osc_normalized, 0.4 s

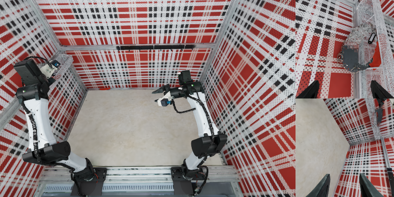R 327 -109 375, 14 91 -39, 47 29 83, 49. L 385 507 506, 73 65 -22, 5 -37 -93, 83. Camera -121 -71 894, 64 1 -77, 0 -100 -2

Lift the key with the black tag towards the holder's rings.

done
